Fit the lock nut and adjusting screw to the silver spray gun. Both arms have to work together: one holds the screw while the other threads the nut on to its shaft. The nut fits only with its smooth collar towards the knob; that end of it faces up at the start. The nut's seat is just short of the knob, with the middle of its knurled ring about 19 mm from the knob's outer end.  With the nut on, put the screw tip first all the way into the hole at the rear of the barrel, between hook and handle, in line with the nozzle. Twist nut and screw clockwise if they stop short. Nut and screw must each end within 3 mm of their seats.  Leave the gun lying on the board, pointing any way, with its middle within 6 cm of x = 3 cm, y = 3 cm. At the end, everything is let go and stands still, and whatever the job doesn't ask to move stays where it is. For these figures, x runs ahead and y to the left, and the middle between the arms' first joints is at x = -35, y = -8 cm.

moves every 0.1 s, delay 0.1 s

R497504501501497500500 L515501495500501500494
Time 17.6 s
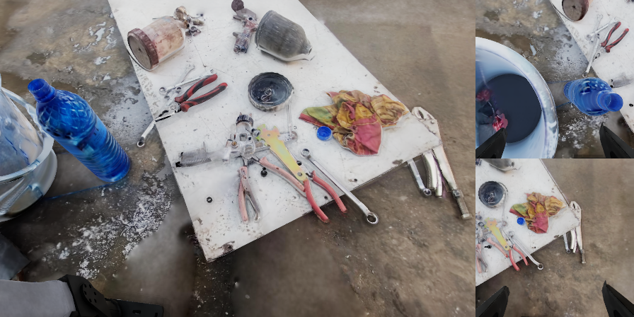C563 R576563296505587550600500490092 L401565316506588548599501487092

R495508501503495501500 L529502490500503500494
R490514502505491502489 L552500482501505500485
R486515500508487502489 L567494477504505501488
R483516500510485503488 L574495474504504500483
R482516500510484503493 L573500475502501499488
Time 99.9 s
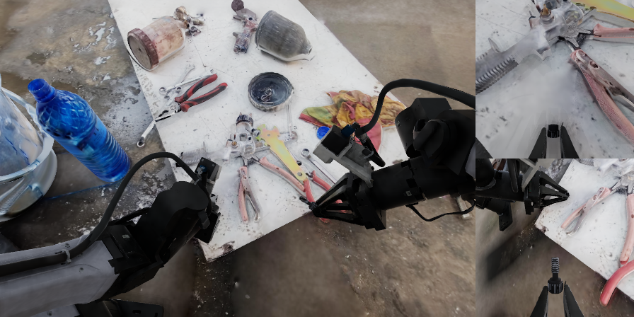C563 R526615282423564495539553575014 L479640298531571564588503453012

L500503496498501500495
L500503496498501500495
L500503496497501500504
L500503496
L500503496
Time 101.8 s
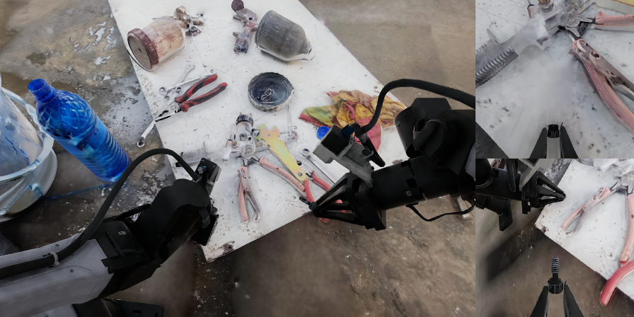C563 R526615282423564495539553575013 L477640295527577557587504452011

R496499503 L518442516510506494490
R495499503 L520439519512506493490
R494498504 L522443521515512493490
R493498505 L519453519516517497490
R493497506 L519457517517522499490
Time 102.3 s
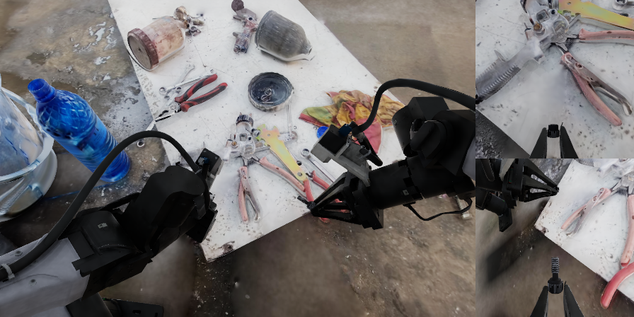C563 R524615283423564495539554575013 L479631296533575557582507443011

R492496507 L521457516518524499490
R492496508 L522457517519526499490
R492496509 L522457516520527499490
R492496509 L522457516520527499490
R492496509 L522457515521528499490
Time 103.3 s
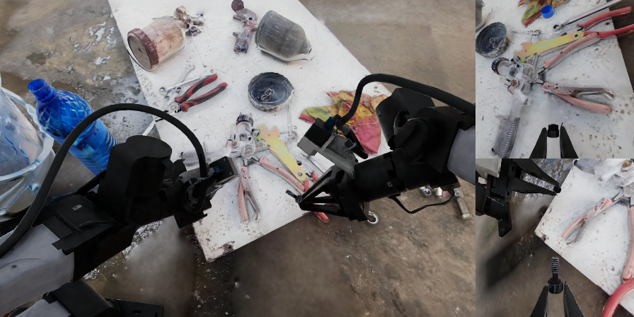C563 R520614286424564494540554575013 L485622299560567544533530410011

R491496509 L520459513521528500490
R491495509 L519460513521528500490
R491495509 L518461513521528500490
R491495509 L518462512521528500490
R491496509 L518462512521528499490
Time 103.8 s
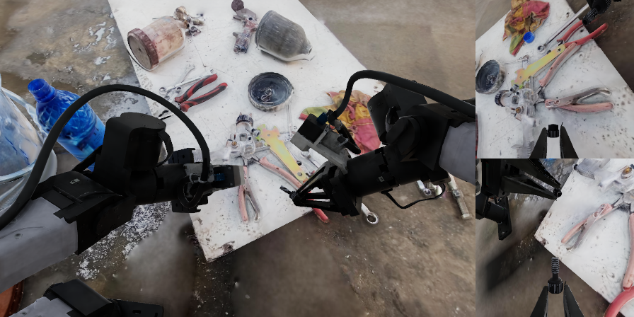C563 R517614287424564494540554574013 L489618300569565531501542409011

R491496509 L517462513521528499490
R491496509 L517462513522528499490
R492495509 L517462513523528499490
R492495509 L517463513523528499490
R491496509 L515466512523528499490
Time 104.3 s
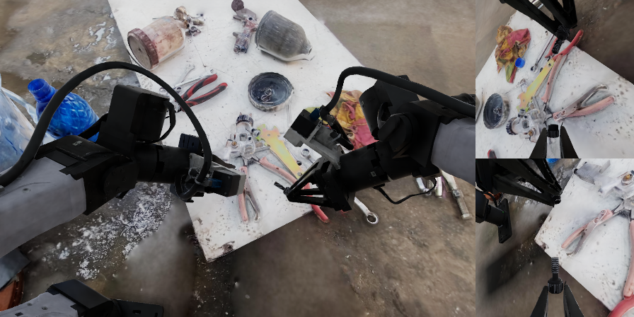C563 R515613289423564494540554574013 L492614301574566515470552420011

R491496509 L515469511523527498490
R492496508 L517474507521523497490
R493496507 L518478505518518497490
R494497507 L518481503515514497490
R495497507 L517482503512510496490
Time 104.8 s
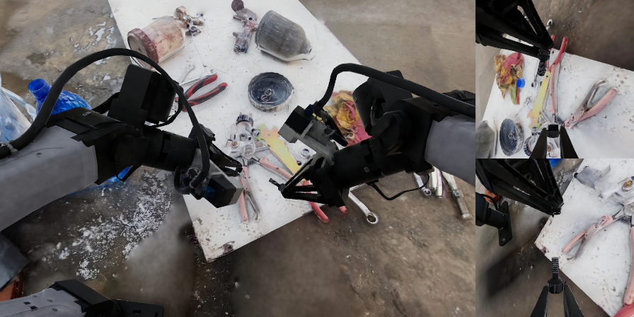C563 R513613290423564494540554574013 L495613300575566504450561438011

R496497507 L516483503510506496490
R496497506 L515483503509504496490
R496497506 L514486502507502496490
R496497506 L511489502506501497490
R496497506 L508490501504500497490
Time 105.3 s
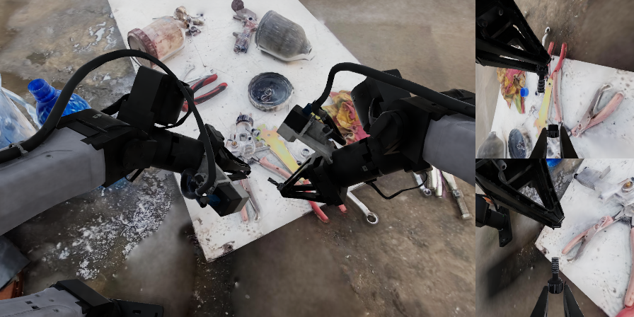C563 R513613290423564494540554574013 L499612299576564503448565445011

R496497506 L507490502504499498490
R496497506 L507489503504499498490
R497497506 L506488504504499498490
R497498506 L505488505504499497490
R498499504 L505488505504499497490
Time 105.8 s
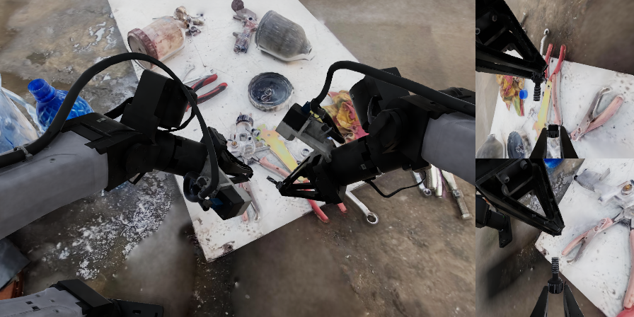C563 R512612291423564495540554574013 L499613298576565503447564444011

R498499503 L505488505504499498490
R498499503 L505487505504499498490
R498499503 L505487505504499498490
R499499502 L505487505504499498490
L505487505504499497490
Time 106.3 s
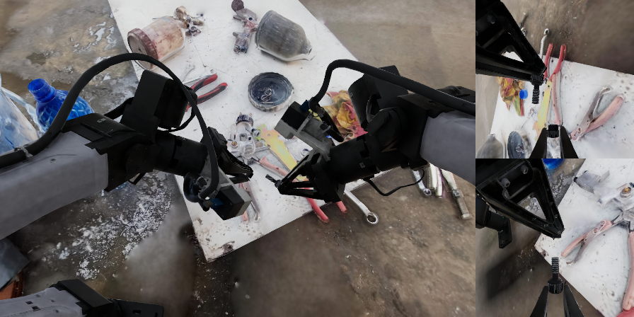C563 R512612292423564495540554574013 L499613298576565503448565444011

L505487505504499497490
L505488505504499498490
L505488504504500498490
L504488504504500498490
L504488504504500498490
L504488504504500498490
R498502501 L504489504504500498490
R496503500 L503490504503500498490
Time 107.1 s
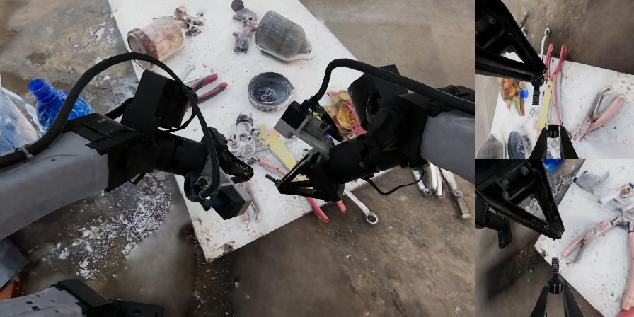C563 R512612292423564495540553575014 L499613299576565503448565444011

R495506499499501499490 L503492503503500499490
R495508498 L502494502502500500490
R496510496497502499490 L502495502
R496512494496502499490 L501495502
R497514491495502498490 L501496502502499500490
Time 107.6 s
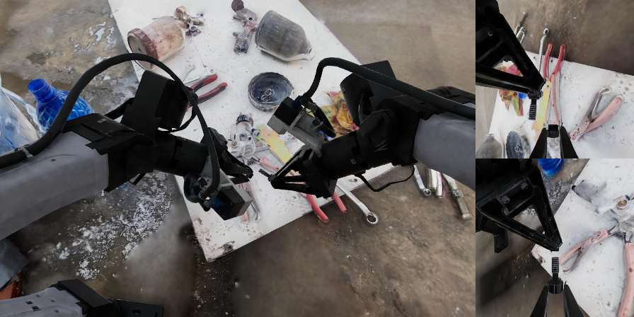C563 R509612294423564498540550577014 L499613298576565503448564444011

R498514490494501498490 L501497502
R499513491494501498490 L501498502501500501490
R501512492495501499490 L501497502
R501511492496501499490 L502496503
R502510491496501499490 L503494504503500499490
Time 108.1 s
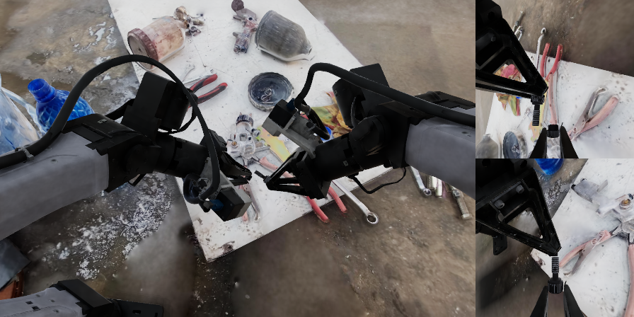C563 R507613294423564498541551575014 L499614298575566502447562443011

R502510491496500499490 L503494504503500499490
R503509491496500499490 L503494504
R503509491496500499490 L503494504
R503509491496500499490 L503494504
R503509492496500499490 L503494504
R502509492497500499490 L503494504
R502507493497500499490 L503495503
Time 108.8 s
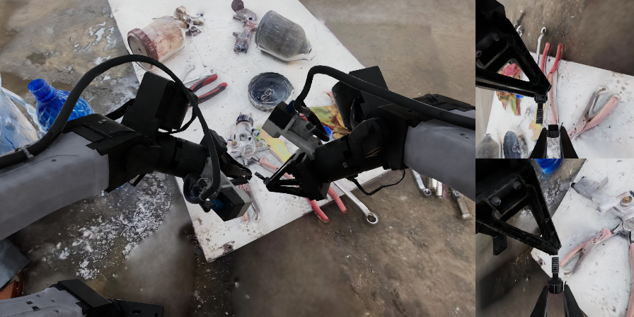C563 R507614294424564497541552575014 L499614298575566503447563443011

R502506494 L502495503
R502505494 L502495502
R502505494 L501496502
R502505494 L501495502
R502505494 L501496502
R502505494 L501495502
R501504495 L501495502
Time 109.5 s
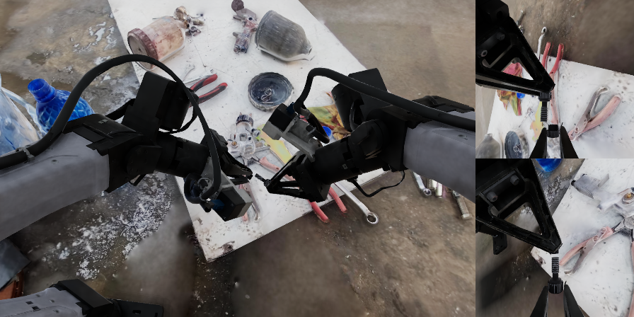C563 R508615293424565497541553574014 L499614298575566503447563444011

R501503497 L501496502
R501501498 L501495502
L501496502
L501495502
L501495502
L501495502
L501495502
L501495502
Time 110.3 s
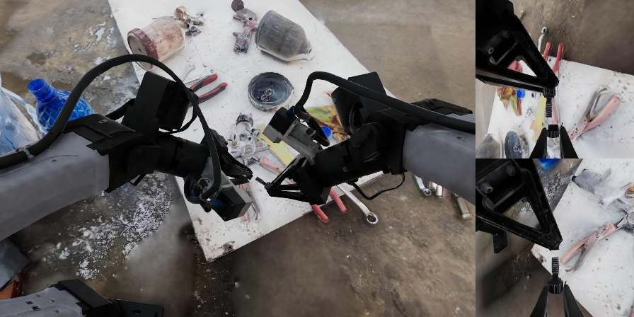C563 R508616292424565496542554573014 L499614298575566503447563444011

L501496502
L501496502
R498500501 L501496502
R496501501 L501496502
R495502501501500501490 L501496502
R495502502 L501496502
R496501502 L501497501
R496500502 L500498501
R497500502
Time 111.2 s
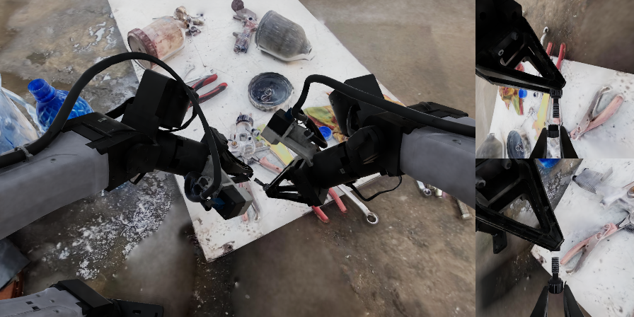C563 R507616292424565496542554573014 L499613299575566504447564444011

R497500502
R498500502
R498500502
R498500502
R498500502
R498500502
R498500501
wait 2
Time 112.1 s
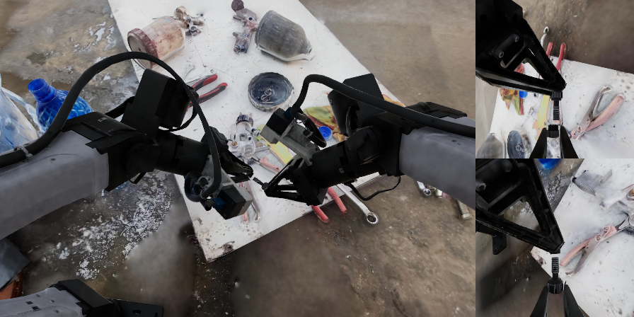C563 R507616292424565496541553574014 L499613299575566504447564444011

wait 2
R499500501
R500499502
R500498502
R500497503
R500496503
R500496503
R500496503
R500496503
R500496503
R500496503
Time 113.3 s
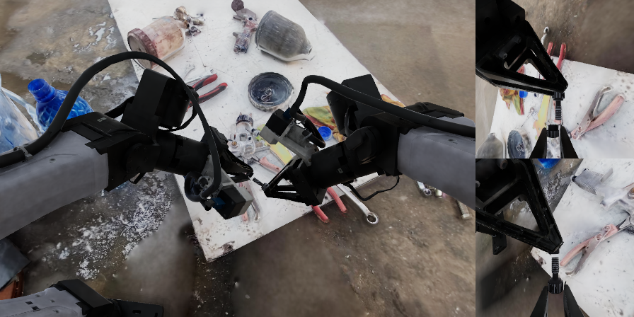C563 R506617292424565496542554573014 L499613299575566504447564444011

R499495504
R499496503
R500496503
R500496503
R500496503
R500496503
R500497503
R500497503
R500497502
R500498502
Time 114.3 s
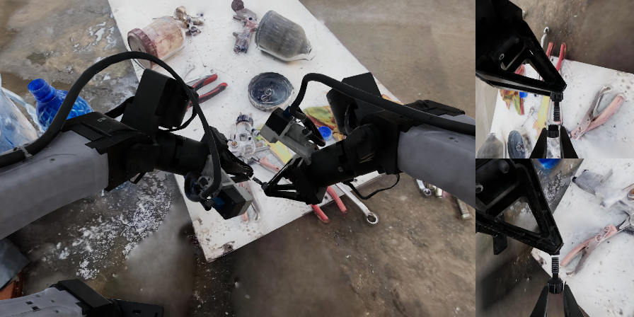C563 R506616293424565496542554573014 L499613299576565504447564444011

R500498502
R499498502
R500498502
R500498502
R500498502
R500498502
R500498502
R500498502
R500497502
R500496503
R500496502
R500496502
R500497501
R499498502
R499498501
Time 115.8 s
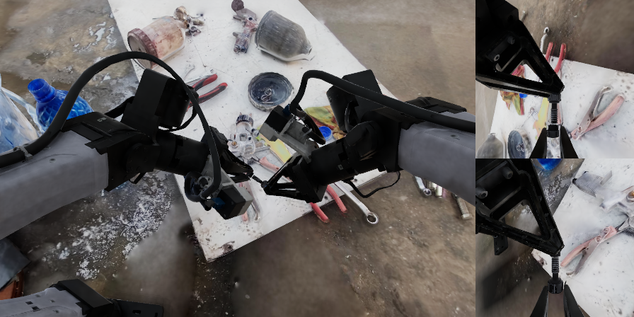C563 R506615293424565496542554573014 L499613299576565504447564444011

R500498501
R500498501
R500498501
R500498501
R500498501
R500498501
R500498501
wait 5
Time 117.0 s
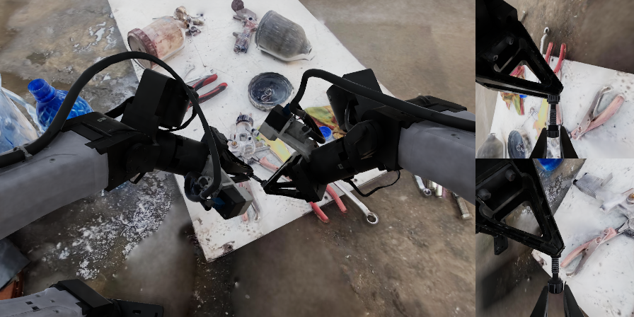C563 R506615293424564496541553574014 L499613299576565504447564444011

R499500501
R499500502
R498500502
R497501503
R496501503
R496501503
R496500503
R497500503
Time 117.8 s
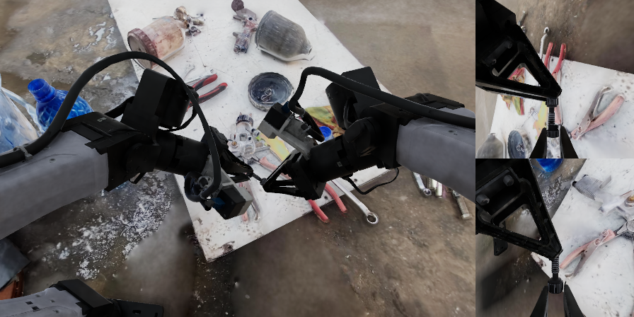C563 R506615294424564496541553574014 L499613299576565504447564444011

R497501502
R497501501
R497501501
R497501501
R497501501
R497501501
R497501501
R497501501
R497501500
R498501499
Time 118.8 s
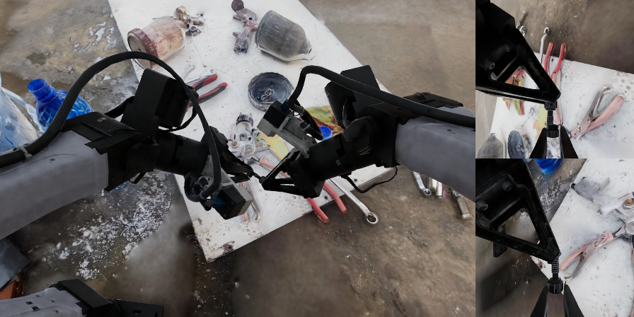C563 R505615295423564496541553574014 L499613299576565504447564444011

hold
hold
hold
R499500499
R498500498
R497499499
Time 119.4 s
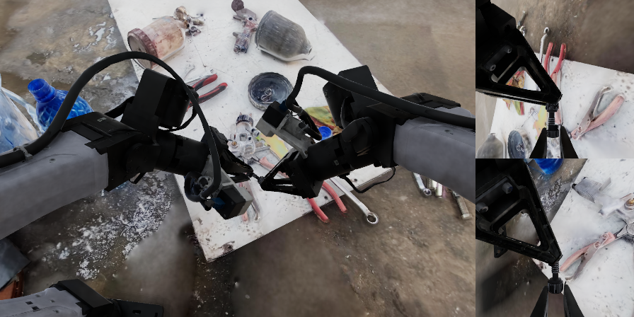C563 R505615294423564496541554574014 L499613299576565504447564444011

R497499500
R498499501
R498499502
R497499503
R497499503
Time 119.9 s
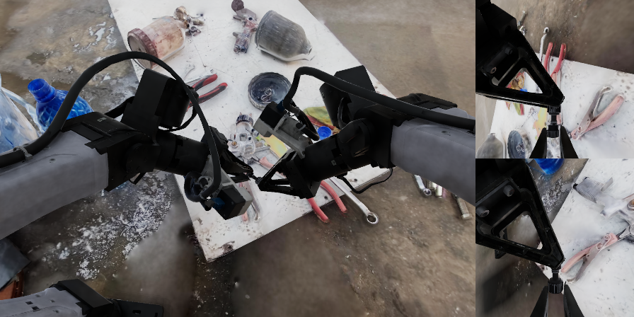C563 R504615295423564496541554573014 L499613299575565504447564444011

R498499501
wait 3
R498499501
R496499503
R495499503
R495499503
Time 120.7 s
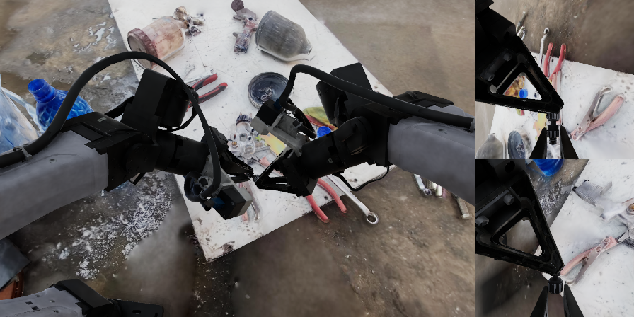C563 R503614295424565496542554573014 L499613299575566504447564444011

R495499503
R495498503
R495498502 L501499499
R496498502 L502499498
R497498501 L502499498
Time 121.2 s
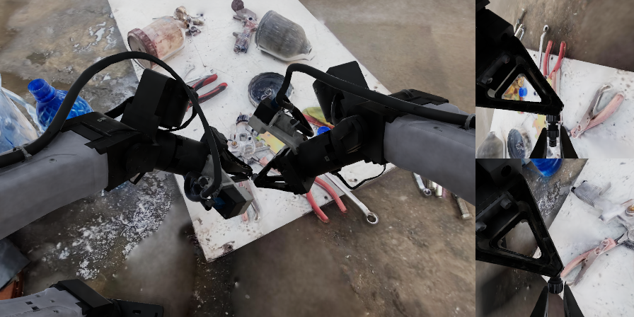C563 R502615296424565496542554573014 L499613299575566505447564444011

R497498501
R497498501
R497498501
R497498501
R497498501
R497498501
R497498501 L501499499
R497497501 L501499498
R498497500 L502499498
R498497500 L502499498
R498497500 L502499498
R498497500499499502490 L502499498501501498490
R498497500498499503490 L502499498503502496490
R498498499496498504490 L502499497506503494490
R498498496493498506490 L502500494508505493490
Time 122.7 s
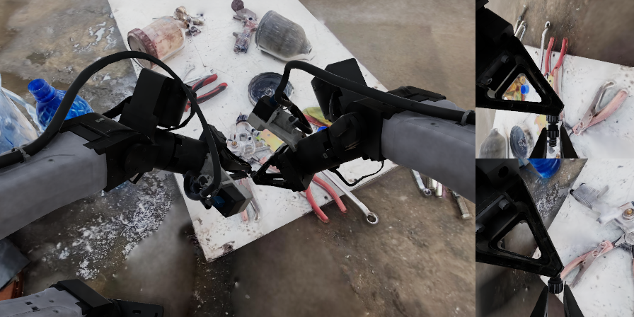C563 R502615298424565497543553573014 L499613301576565509449567446011

R498498494491497507490 L502500492509506492490
R498497494491497508490 L503500491510507491490
R498497494491496509490 L503499491510507491490
R498497493491497509490 L502499491510507491490
R498496493492497509490 L502499491509507492490
